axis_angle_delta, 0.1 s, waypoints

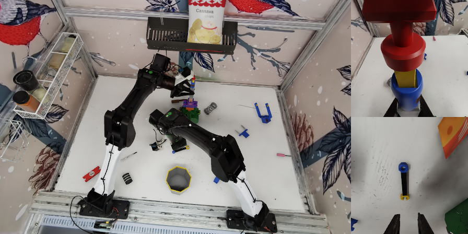R 297 13 78, 13 -22 -97, 91 40 3, 20. L 488 -24 231, -1 -92 -39, -100 2 -1, 18. Camera -92 14 935, 53 3 -85, 8 -100 1

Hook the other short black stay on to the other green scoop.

right position: -0.4 -0.3 -0.1; rotation: -0.77 0.56 0.30 1.7; gripper: 2.1
left position: 0.0 0.0 0.0; rotation: -0.51 0.22 0.83 0.6; gripper: 0.5
